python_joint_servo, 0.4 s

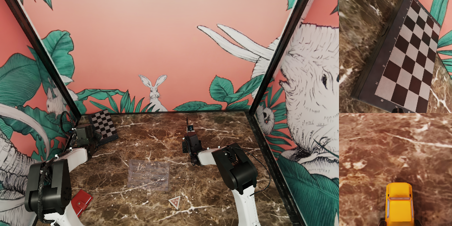R joints 24 125 67 18 16 12, 506 -132 16, 79 4 -61, 6 -100 1, 24. L joints 7 105 61 7 -6 -54, 494 382 105, 77 20 -60, 61 -52 60, 0. Camera -91 -18 893, 69 0 -73, -2 -100 -2
right.servo_j([0.424, 2.176, 1.164, 0.323, 0.281, 0.212])
right.gripper.move(0.024)
left.servo_j([0.121, 1.840, 1.073, 0.118, -0.106, -0.940])
left.gripper.move(0.000)

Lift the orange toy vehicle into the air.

right.servo_j([0.422, 2.174, 1.173, 0.317, 0.279, 0.210])
right.gripper.move(0.017)
left.servo_j([0.118, 1.843, 1.074, 0.139, -0.105, -0.945])
